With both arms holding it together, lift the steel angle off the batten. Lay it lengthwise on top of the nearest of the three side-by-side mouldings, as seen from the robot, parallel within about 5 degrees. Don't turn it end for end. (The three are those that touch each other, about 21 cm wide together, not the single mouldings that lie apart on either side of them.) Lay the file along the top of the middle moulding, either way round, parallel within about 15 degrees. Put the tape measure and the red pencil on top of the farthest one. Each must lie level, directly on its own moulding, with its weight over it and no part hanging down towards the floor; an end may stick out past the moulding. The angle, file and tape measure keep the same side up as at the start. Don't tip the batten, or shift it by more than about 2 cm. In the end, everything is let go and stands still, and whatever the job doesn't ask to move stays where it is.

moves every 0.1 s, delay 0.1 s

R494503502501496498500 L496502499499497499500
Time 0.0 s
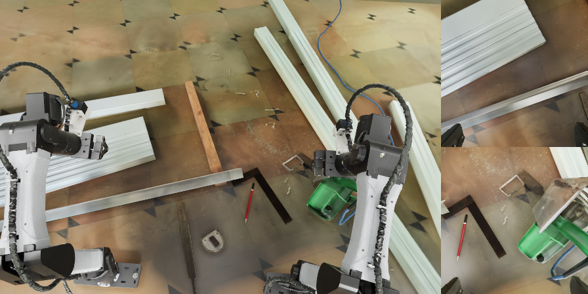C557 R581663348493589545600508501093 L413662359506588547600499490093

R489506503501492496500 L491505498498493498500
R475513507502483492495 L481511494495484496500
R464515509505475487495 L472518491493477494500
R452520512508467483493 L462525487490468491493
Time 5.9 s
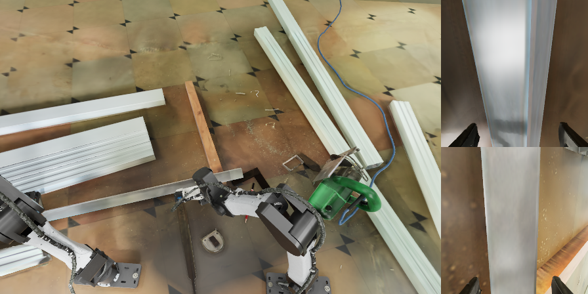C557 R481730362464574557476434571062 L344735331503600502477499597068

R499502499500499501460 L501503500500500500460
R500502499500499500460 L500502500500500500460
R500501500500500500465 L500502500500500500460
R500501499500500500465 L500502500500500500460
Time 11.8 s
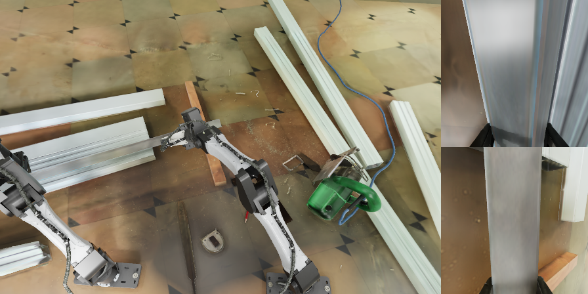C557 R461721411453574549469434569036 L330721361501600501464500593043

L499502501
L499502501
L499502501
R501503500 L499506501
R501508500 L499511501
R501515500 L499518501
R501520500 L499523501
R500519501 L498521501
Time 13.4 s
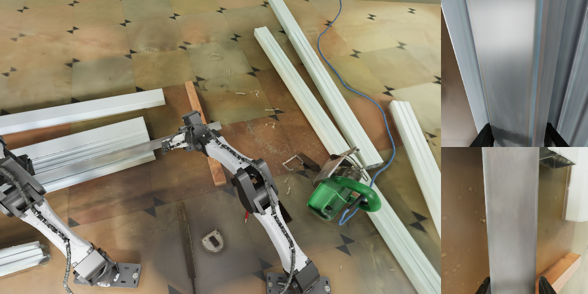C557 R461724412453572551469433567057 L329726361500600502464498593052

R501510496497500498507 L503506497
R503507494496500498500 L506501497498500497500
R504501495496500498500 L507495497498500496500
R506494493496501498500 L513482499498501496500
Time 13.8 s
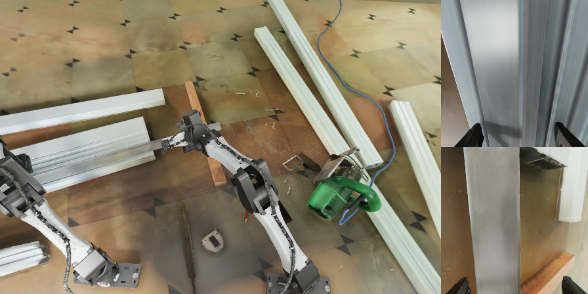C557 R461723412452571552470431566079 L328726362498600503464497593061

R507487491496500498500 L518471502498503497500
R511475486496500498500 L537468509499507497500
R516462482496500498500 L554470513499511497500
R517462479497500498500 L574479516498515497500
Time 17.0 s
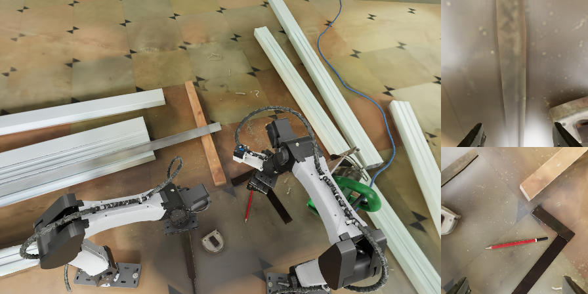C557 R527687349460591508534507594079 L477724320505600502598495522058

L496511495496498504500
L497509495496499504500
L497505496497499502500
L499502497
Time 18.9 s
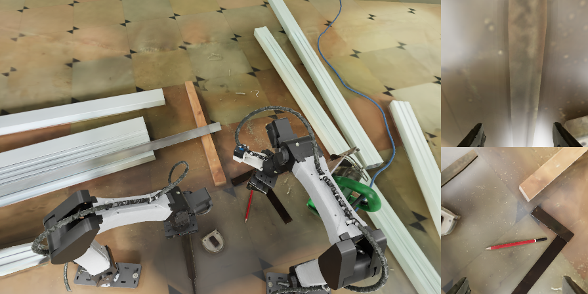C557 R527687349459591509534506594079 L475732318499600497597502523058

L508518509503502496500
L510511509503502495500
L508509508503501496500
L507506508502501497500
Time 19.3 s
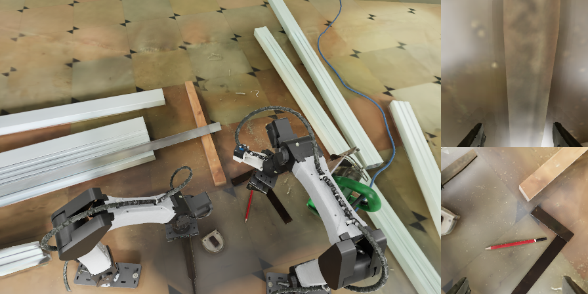C557 R527687349460591509534506594079 L475737319499600498597502523058

L505504507502501498500
L505502506
L504502506
L503502506
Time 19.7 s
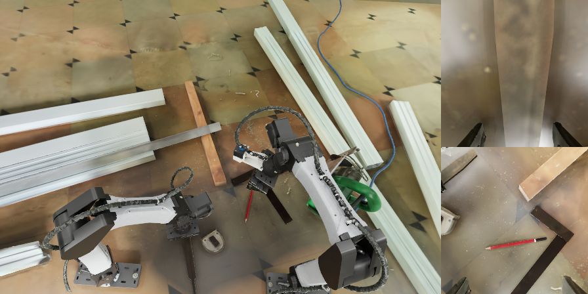C557 R527687349460591509534506594079 L476738319500600498597501523058

L503502505
L503501505501501499460
L502501504501500499460
L501501503501500499462
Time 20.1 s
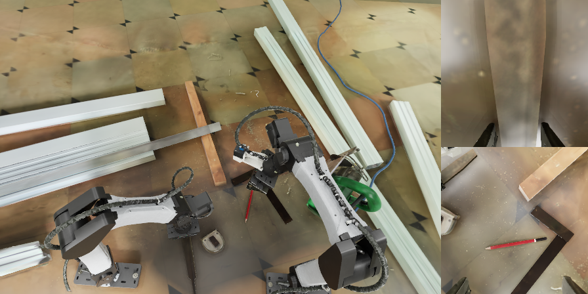C557 R527687349460591509534506594079 L477739320501600499598499522034

L500501502501500500472
L500500502501500500472
L500499502501500500472
L500490502
L500482502
L496467508501496500490
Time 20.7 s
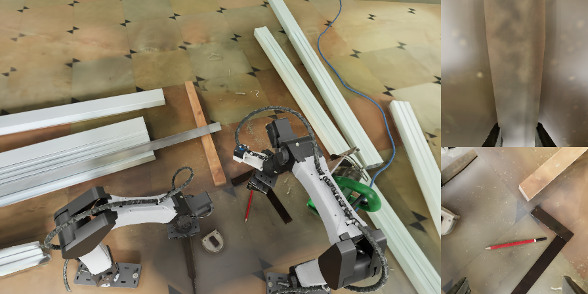C557 R527687349460591509534506594079 L477739320501600499598499522029

L494451513501493499490
L485444530502483498490
L474443542502474498490
L458454552501465499490
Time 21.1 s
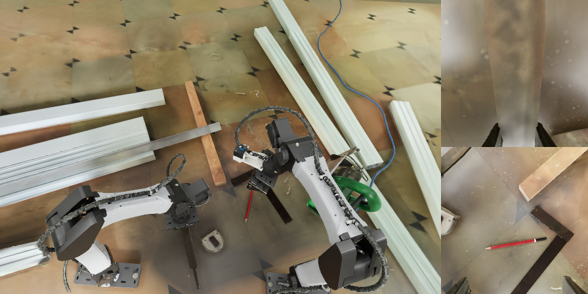C557 R527687349460591509534506594079 L475729328502600500595498532029

L448463557500459500490
L443469557501457500490
L443472558501457499490
L443479557501459499490
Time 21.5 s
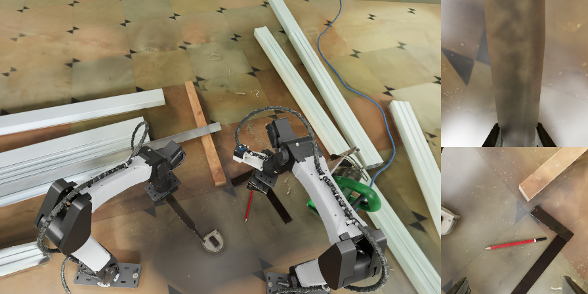C557 R527687349460591509534506594079 L457719350504600503572495570029

L441483556500461499490
L439486554501463499490
L437486552501464499490
L434487549502466499490
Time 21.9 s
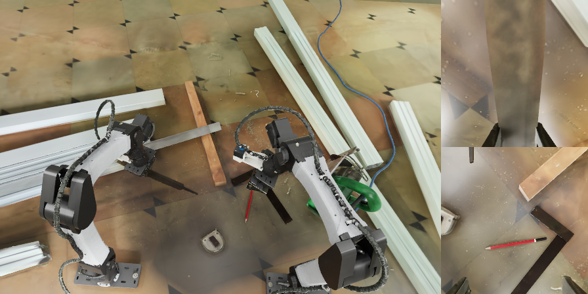C557 R527687349460591509534506594079 L435717371502600506536494593029

L432488546502468499490
L430490541501469500490
L428490537501470500490
L427492531501472500490
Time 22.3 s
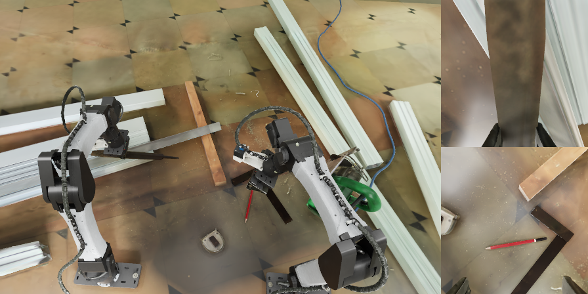C557 R527687349460591509534506594079 L409716388500600508502492600029

L425492525501473499490
L436497516500477499490
L448502511500480499490
L473505504499487499490
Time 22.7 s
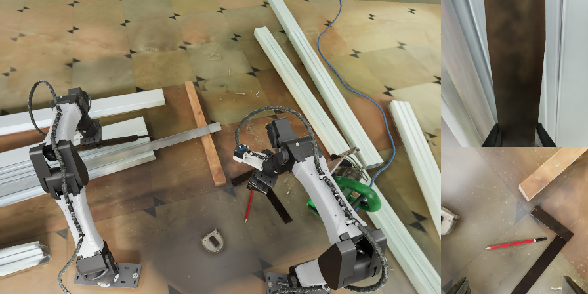C557 R527687349460591509534506594079 L382718398498599510474489596029

L489504502499492499490
L502498502500496499490
L505492503
L505489504
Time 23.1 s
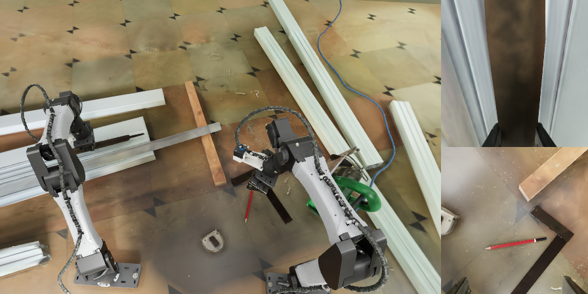C557 R527687349460591509534506594079 L376722397498600508466492594029

L505489504
L505489504
L505489504
L505490503
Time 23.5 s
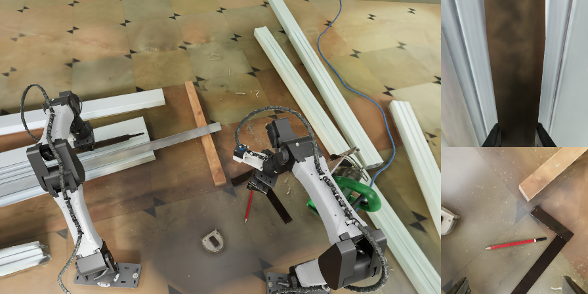C557 R527687349460591509534506594079 L376722398498600508465492593029

L505492502
L505495501
L503495500
L501496500
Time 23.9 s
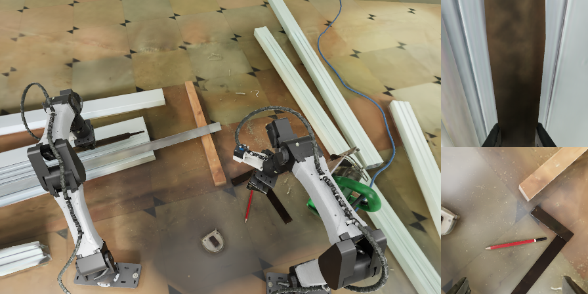C557 R527687349460591509534506594079 L377721398498600508464491593029

L500496500
L500496501
L500496501
L500496501
L499497501
L499497500
L499497500
L499497500
L499497500
L499497500
L499497501
L500498501
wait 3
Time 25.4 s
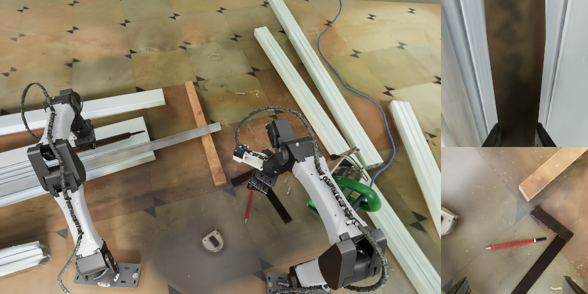C557 R527687349460591509534506594079 L377720398498600509464491593029

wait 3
L499505500
L499511500
L500519500
L501526499
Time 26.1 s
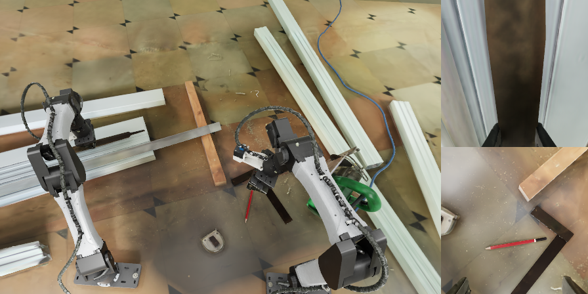C557 R527687349460591509534506594079 L377721399498600510464490593029

L500526500
L499521501
L499515502
L500513500
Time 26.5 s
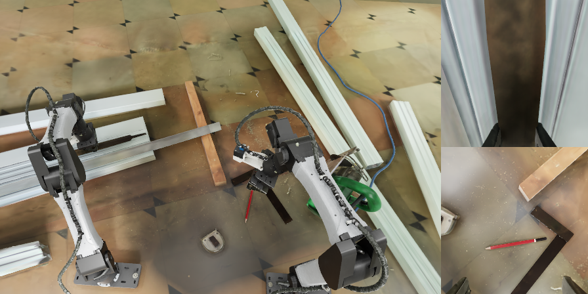C557 R527687349460591509534506594079 L377725398498599510464490593029

L501511498498500500517
L501510497498500500517
L501510497498500500516
L501510496
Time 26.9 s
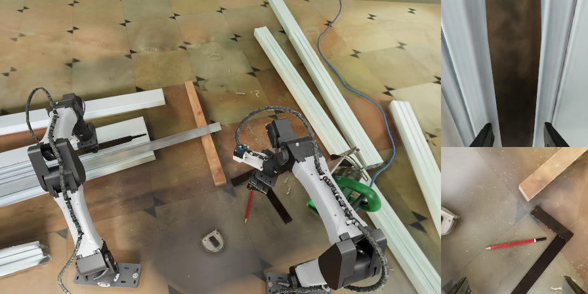C557 R527687349460591509534506594079 L377725399497599511464488593044

L501503495497500499500
L502493494497501499500
L511478493498506499500
L520465493498512499500
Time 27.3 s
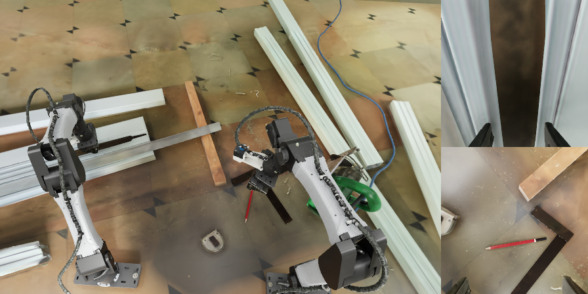C557 R527687349460591509534506594079 L377725399497599511464489593045

L541465489499526499500
L560469487500538499500
L575482480500548498507
L579494476499554498507
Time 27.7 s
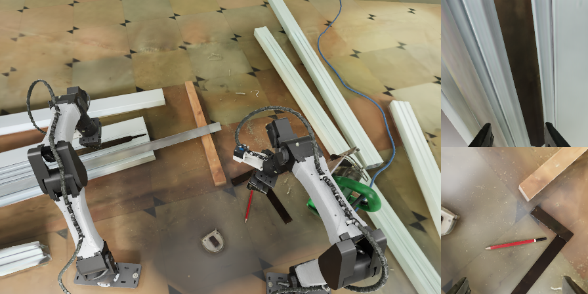C557 R527687349460591509534506594079 L389714397500599513488487598046

L575501475500557498507
L570502477502558498500
L566500476504559498506
L564499475506559498500
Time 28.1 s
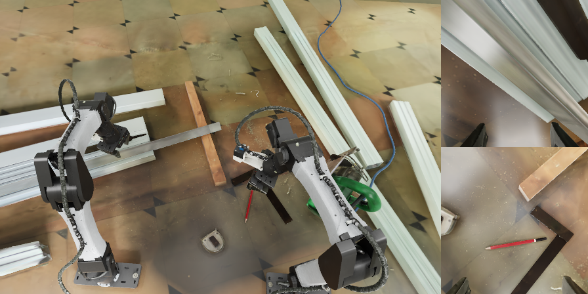C557 R527687349460591509534506594079 L415712388509599510542487590055

L561499472507560498505
L559499471507560497500
L556500471507559497506
L554501470507559496500
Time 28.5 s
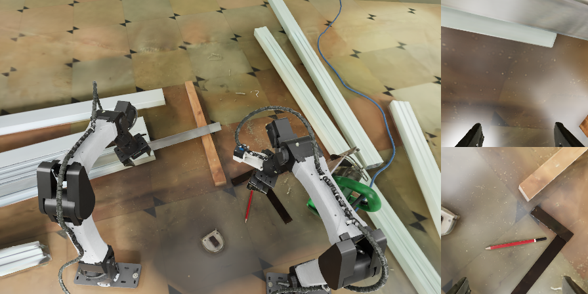C557 R527687349460591509534506594079 L436710377516598508584482551062

L552503468507559496506
L550503467508560495500
L549503466508560494505
L548503466508560494500
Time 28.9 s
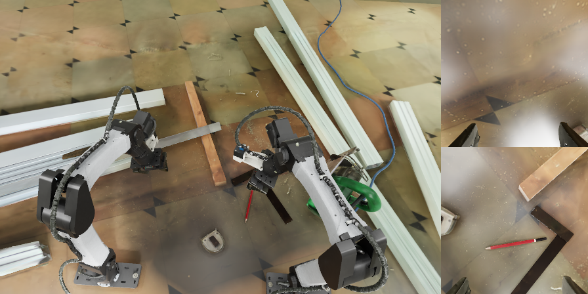C557 R527687349460591509534506594079 L453710364523597502597477494069

L546504466509559493505
L545505466509559492500
L544506465509559491506
L544505465509559490500
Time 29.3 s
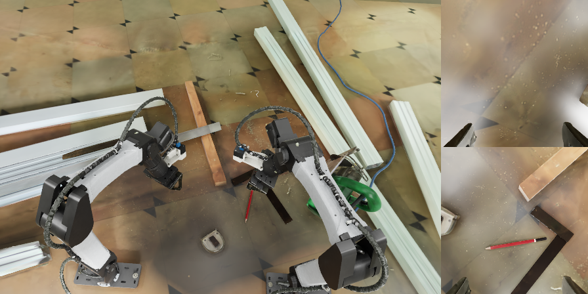C557 R527687349460591509534506594079 L468710351527596494576475440075

L544506463509559489505
L543506462508559488500
L542506461508559487506
L542507460508558486500
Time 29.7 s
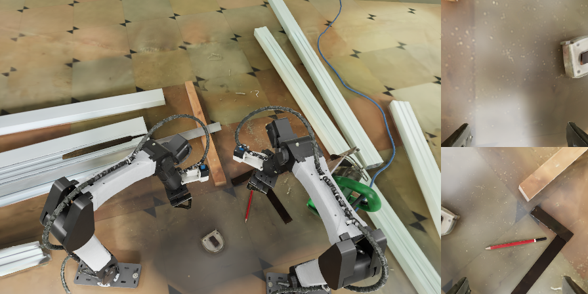C557 R527687349460591509534506594080 L480711337530594485527477407081

L541509457507558486506
L540512455506558486500
L538515454505558485505
L536518453504557485500
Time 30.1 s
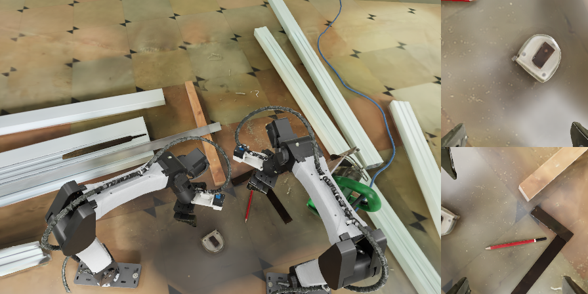C557 R527687349460591509534506594080 L491711323531592477468487406088

L531523459502549487500
L526527464501542488500
L517529476499528492500
L510529484498518495500
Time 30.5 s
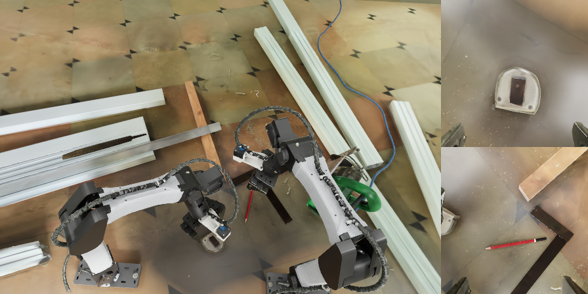C557 R527687349460591509534506594080 L498715310528590468428498431091

L507521491497510497500
L506515494497506498500
L505511494496504498500
L503511493495503500500
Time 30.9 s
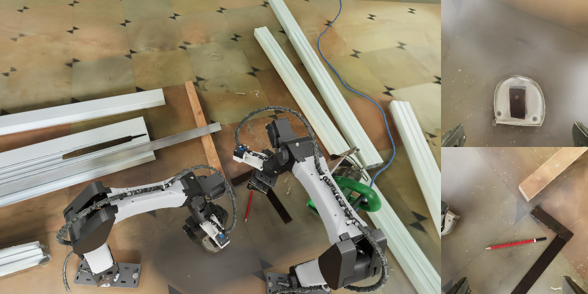C557 R527687349460591509534506594080 L499719309528590467421502438091

L502511492495503500500
L502510492495502501500
L501509493496502501500
L501506495497501501500
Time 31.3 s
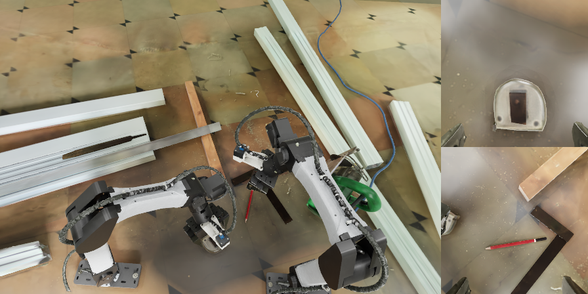C557 R527687349460591509534506594080 L500720308528589465420501440091

L500503498
hold
hold
hold
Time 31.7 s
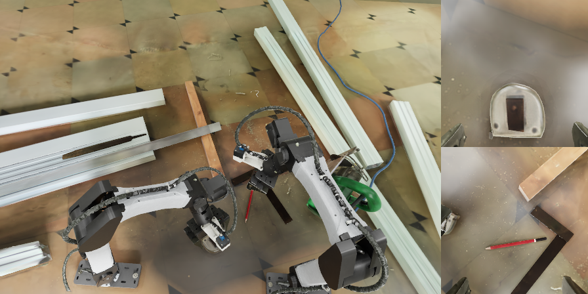C557 R527687349460591509534506594080 L500721307527589463420500440091

L499506500
L499512499500501500500
L500523499
L501530500500502500500
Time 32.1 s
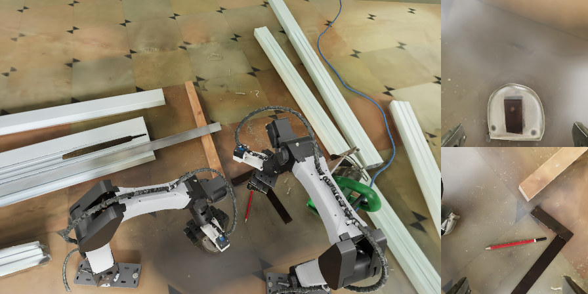C557 R527687349460591509534506594080 L500724306527589462420499441091

L503530501
L504526502
L505517503502501497500
L506510503502501497500
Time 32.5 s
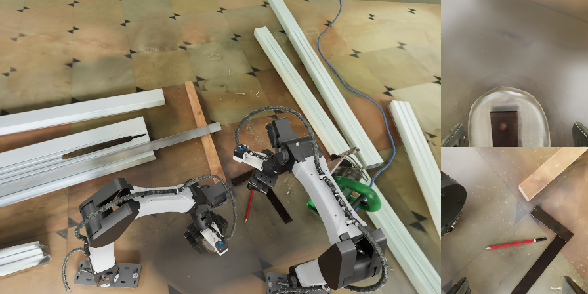C557 R527687349460591509534506594080 L499734306525589461419497442091

L505508503502501498500
L504508502
L502507501
L501504500
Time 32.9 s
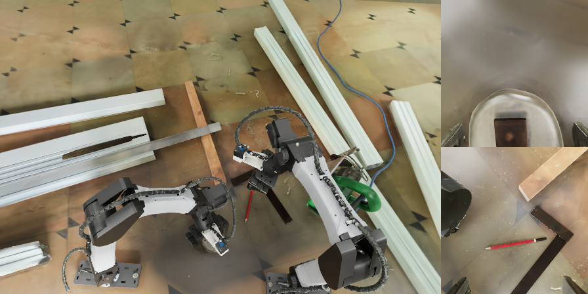C557 R527687349460591509534506594080 L500736306526589461418499442091

hold
hold
hold
hold
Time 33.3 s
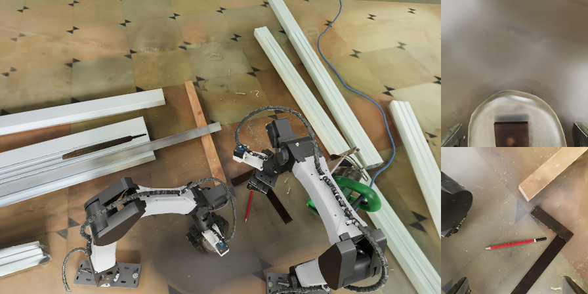C557 R527687349460591509534506594080 L500737306526589462418499442091

L500501500500500500460
L499501500500500500460
L499501500500500500460
L499501500500500500460
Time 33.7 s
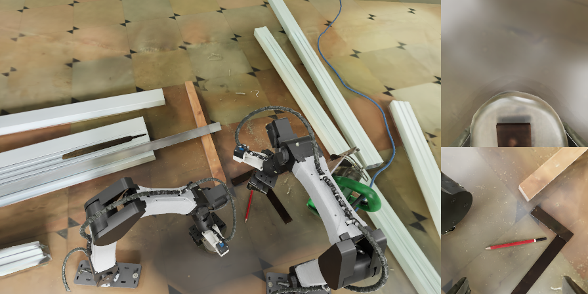C557 R527687349460591509534506594080 L500737306526589462418499442068

L499499500500500500460
L499498500500500500460
L499489500
L499479500
L496463508500495501490
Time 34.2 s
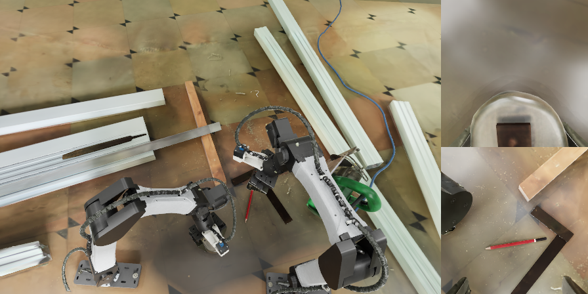C557 R527687349460591509534506594080 L500737306526589461418499443068

L495448516501490501490
L491442540503476500490
L484444559504463501490
L472457575504451504490
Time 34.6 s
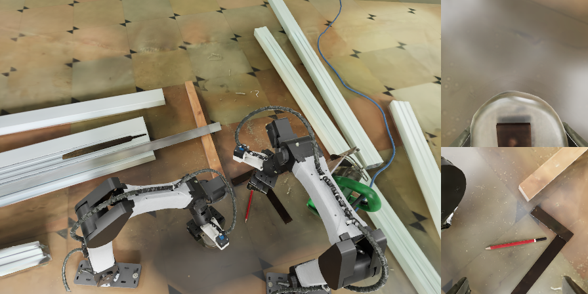C557 R527687349460591509534506594080 L499727311529589464425498434068

L465467581503446506490
L461472584503443505490
L459472587503441504490
L456471591505441502490
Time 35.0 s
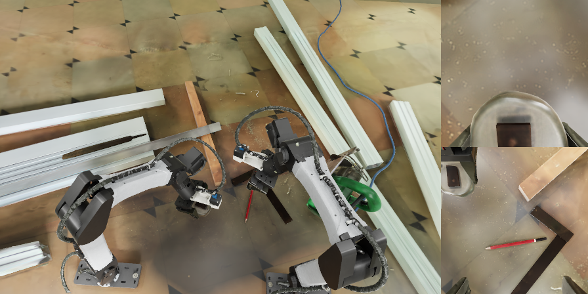C557 R527687349460591509534506594080 L489721336537591482469494405068

L454469594506441501490
L450472594507442500490
L446477595507443500490
L441485592506445500490
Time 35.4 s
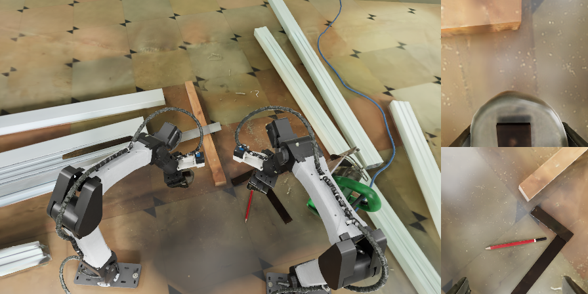C557 R527687349460591509534506594080 L474715363538592506526496404068

L436488591505447500490
L431487588507449500490
L428485586508451500490
L422484581509453500490
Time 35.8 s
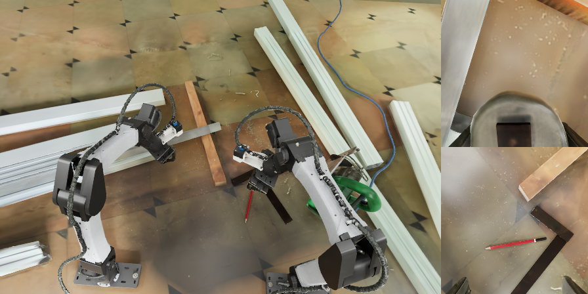C557 R527687349460591509534506594080 L455716389529593523570496429068

L419485578509454500490
L413486571510455500490
L410487566510456500490
L418492554509462501490
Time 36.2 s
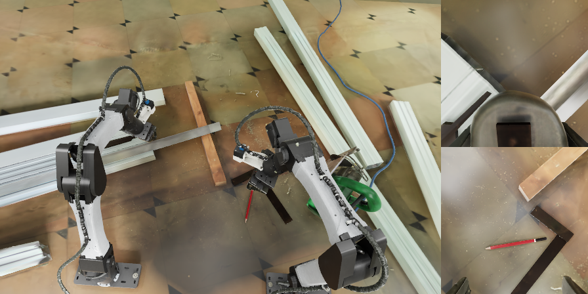C557 R527687349460591509534506594080 L431717413516592536594497465068

L427496546508467501490
L450499531507477502490
L467500522506484502490
L480493516506490502490
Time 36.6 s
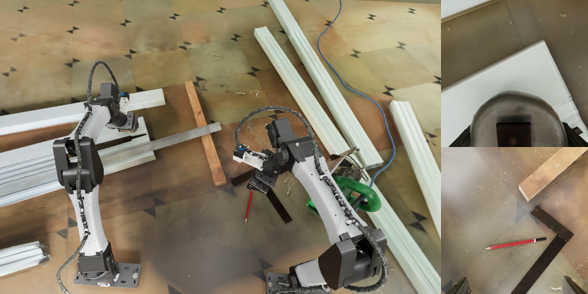C557 R527687349460591509534506594080 L412721424506591541600497493068

L487487516508493503490
L489483517509494503490
L489482517509495503490
L489482515508495503490
